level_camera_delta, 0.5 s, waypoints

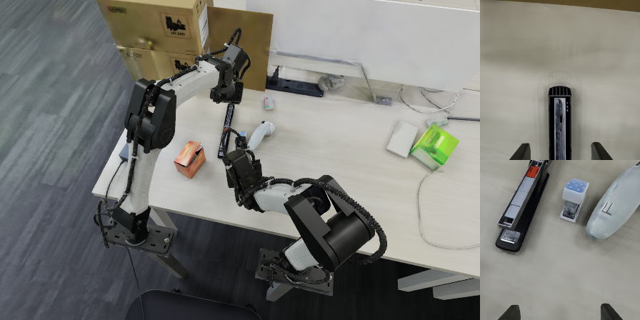R 5 799 444, -9 66 74, 99 -2 14, 57. L -39 763 692, 6 90 42, 99 0 -15, 43. Camera 855, 0 86 50, 100 0 0

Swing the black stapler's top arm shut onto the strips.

R430513530507505503501 L504528515504500500501
